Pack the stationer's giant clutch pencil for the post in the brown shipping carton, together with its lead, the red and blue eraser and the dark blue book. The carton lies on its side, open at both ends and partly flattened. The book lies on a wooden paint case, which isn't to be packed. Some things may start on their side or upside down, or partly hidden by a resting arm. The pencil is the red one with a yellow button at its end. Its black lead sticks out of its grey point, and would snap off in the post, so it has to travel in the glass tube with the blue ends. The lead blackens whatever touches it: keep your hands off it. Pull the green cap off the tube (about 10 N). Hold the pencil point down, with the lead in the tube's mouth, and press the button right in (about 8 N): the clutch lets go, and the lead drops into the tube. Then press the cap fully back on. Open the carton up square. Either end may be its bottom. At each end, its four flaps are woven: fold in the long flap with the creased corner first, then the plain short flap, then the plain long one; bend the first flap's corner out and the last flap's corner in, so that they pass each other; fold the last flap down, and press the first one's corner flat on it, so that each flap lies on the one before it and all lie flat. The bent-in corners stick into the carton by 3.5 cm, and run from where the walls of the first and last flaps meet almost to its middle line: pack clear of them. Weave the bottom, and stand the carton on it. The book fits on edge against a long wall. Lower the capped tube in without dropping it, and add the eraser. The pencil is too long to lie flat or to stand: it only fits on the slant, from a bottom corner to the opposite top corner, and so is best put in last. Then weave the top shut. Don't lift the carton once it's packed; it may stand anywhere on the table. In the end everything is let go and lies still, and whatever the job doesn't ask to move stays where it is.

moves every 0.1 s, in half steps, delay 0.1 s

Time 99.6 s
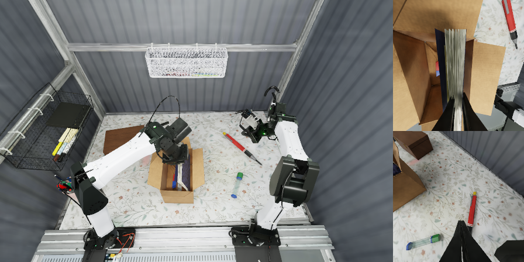C550 R554674382445572543561500579000 L483676344521597515598479500010

L495580493494496545491
L496576491494498543491
L487554490494498533491
L477534490495498526491
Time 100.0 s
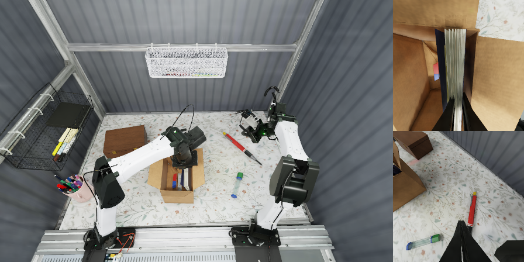C550 R554674382445572543561500579000 L488686344509599514600491500010

L466518490496496521491
L466512490497496519491
L466512490497498519491
L466512490497498519491
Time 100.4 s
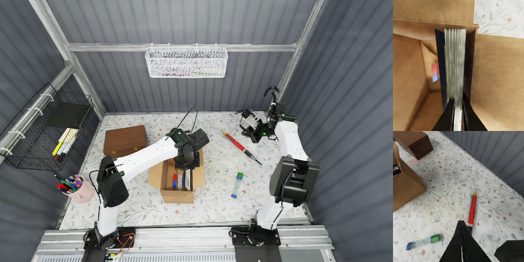C550 R554674382445572543561500579000 L489687344507599514600493501010

L468512489497498519491
L466512490495498519491
L466512490495498519491
L468512489497498519491
L468514489497498519491
L468514489497498519491
L468514489495498519491
L465514488495498519491
L465514488495498519491
L468514489495498519491
L468514489495498519491
L468514489497498519491
L468514489497498519491
L468514489495500519491
L460520486494496528491
L455522484493496535491
